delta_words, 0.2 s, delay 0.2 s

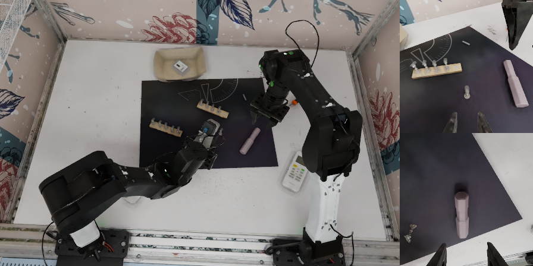R 208 808 400, -14 96 -25, 82 -3 -57, 40. L 52 808 351, 50 43 75, 83 0 -55, 21. Camera 891, 2 91 42, 100 -2 0

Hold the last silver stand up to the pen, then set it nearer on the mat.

R left 2 up 2 away 6 tipaway 1 L open 1
